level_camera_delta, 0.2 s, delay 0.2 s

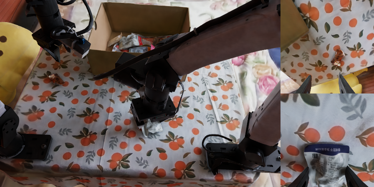R 29 541 285, -7 100 -1, 94 7 34, 59. L -232 453 470, -1 100 -4, -51 -4 -86, 43. Camera 557, 0 81 58, 100 0 0

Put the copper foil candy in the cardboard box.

R499496498497500500496 L482512490502507500508
